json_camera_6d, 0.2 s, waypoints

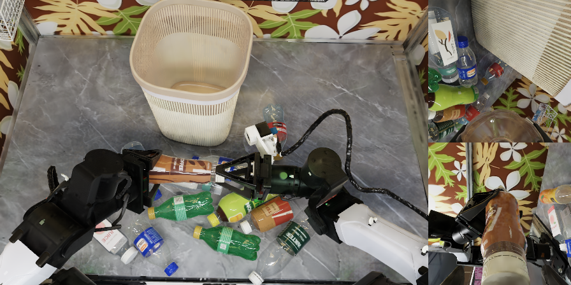R 15 64 712, -100 -6 3, 1 37 93, 65. L -114 48 730, 49 -33 81, 8 -90 -42, 56. Camera 912, 1 -42 -91
{"right": {"position": [0.015, 0.064, 0.712], "rotation": [0.070, -0.928, 0.366, 0.009, 0.368, 0.930], "gripper": 0.065}, "left": {"position": [-0.114, 0.048, 0.730], "rotation": [-0.870, -0.271, 0.412, 0.083, -0.904, -0.420], "gripper": 0.056}}

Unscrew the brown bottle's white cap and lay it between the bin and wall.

{"right": {"position": [0.015, 0.062, 0.714], "rotation": [0.085, -0.926, 0.368, 0.019, 0.370, 0.929], "gripper": 0.051}, "left": {"position": [-0.113, 0.049, 0.730], "rotation": [-0.865, -0.278, 0.418, 0.088, -0.904, -0.419], "gripper": 0.016}}
